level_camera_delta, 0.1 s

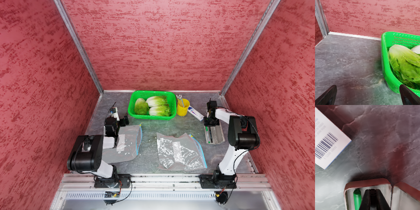R 403 851 494, 20 96 19, 98 -19 -10, 10. L -264 758 515, -2 30 95, 99 -12 6, 93. Camera 882, 0 78 63, 100 -1 0

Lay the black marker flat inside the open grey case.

R498493498502500501490 L500500500
